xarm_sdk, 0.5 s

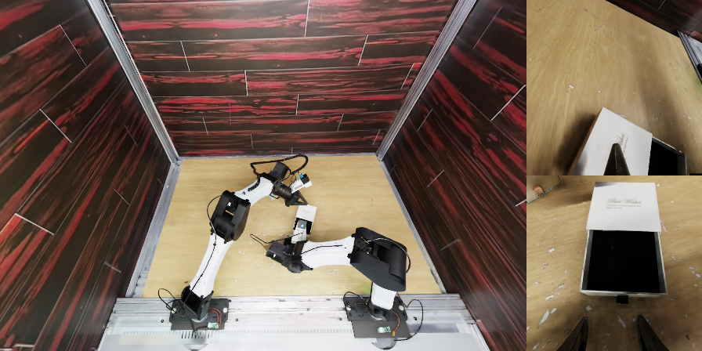R 246 -63 28, 73 -20 -65, -29 -96 -3, 45. L 391 -106 74, -21 -83 -51, -92 0 39, 0. Camera -112 61 892, 63 1 -78, -1 -100 -3
right.set_servo_cartesian([245.7, -62.6, 27.9, -177.4, -49.3, -18.7])
right.set_gripper_position(405)
left.set_servo_cartesian([391.2, -105.8, 74.0, 142.2, -50.0, -59.0])
left.set_gripper_position(0)

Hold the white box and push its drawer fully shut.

right.set_servo_cartesian([244.7, -66.6, 20.2, -181.1, -50.0, -19.6])
right.set_gripper_position(413)
left.set_servo_cartesian([385.1, -105.8, 39.0, 140.2, -48.0, -60.7])
